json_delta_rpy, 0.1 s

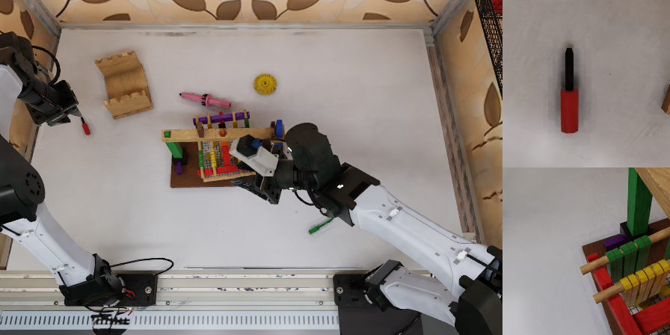R 227 7 182, 17 85 -50, 95 -27 -13, 35. L 407 426 96, 14 -5 -99, 51 -85 12, 29. Camera 7 -18 856, 33 0 -94, 0 -100 0

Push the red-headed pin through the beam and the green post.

{"right": {"position": {"x": 1.7, "y": -0.7, "z": -1.4}, "rotation": {"roll": 0.9, "pitch": -0.1, "yaw": -0.3}}, "left": {"position": {"x": 1.9, "y": 2.2, "z": -1.3}, "rotation": {"roll": 0.5, "pitch": 0.3, "yaw": -0.3}, "grip": 0.29}}
